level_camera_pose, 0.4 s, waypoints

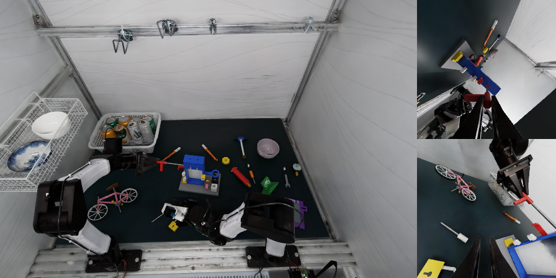R -149 778 317, -78 24 58, 41 -50 76, 15. L -231 716 480, 91 33 26, 10 -77 64, 12. Camera 879, 0 76 65, 100 1 0
R463694329422524558541450576015 L442679370591533526510423564012

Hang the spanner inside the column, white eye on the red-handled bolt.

R463694329423524559542450576014 L445679369591533526510424564007
